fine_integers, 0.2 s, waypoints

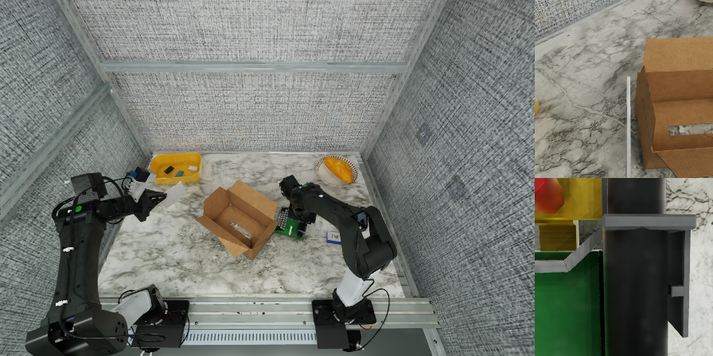R 317 -202 77, 24 -21 -95, -29 -95 14, 25. L 278 273 288, 65 -57 -50, -66 -75 0, 2. Camera -125 -52 873, 63 -1 -78, 0 -100 0
31657,-20241,7750,29050,-4060,4010,2512,27793,27347,28815,22896,-8707,13259,164

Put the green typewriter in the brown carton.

32412,-20197,8750,29021,-4164,4723,1200,27773,27326,28812,22885,-8701,13247,3
